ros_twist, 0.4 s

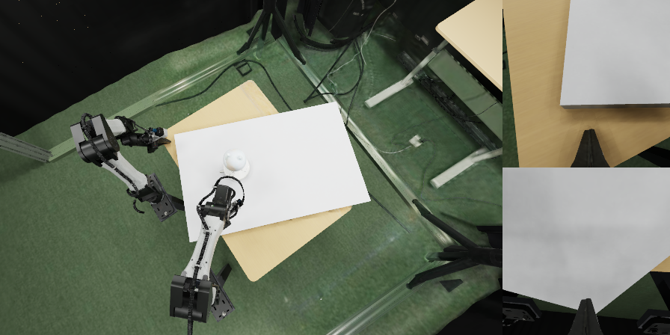R 165 -4 75, -20 9 -98, 0 -100 -9, 0. L 164 432 13, 72 -29 -63, -38 -92 -2, 0. Camera 266 -119 1051, 14 21 -97, 83 -56 0

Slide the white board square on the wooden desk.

right_twist: {linear: {x: -0.002, y: 0.015, z: -0.027}, angular: {x: -0.03, y: 0.01, z: 0.00}}
right_gripper: {position: 0.000}
left_twist: {linear: {x: 0.000, y: -0.001, z: -0.001}, angular: {x: 0.00, y: 0.01, z: 0.00}}
left_gripper: {position: 0.000}
